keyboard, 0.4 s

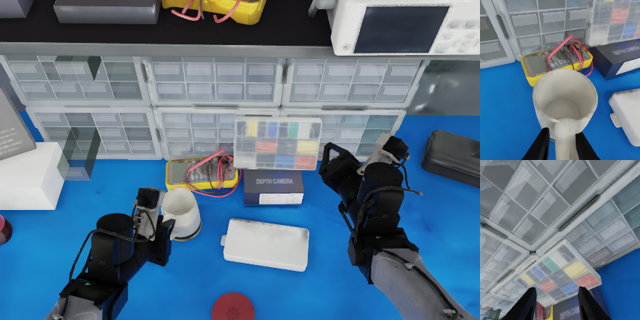R 199 611 509, -13 19 97, 70 71 -5, 44. L -146 723 418, 34 45 83, 93 -5 -35, 25. Camera 820, 1 78 63, 100 -1 0

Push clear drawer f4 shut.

L> f1 z3
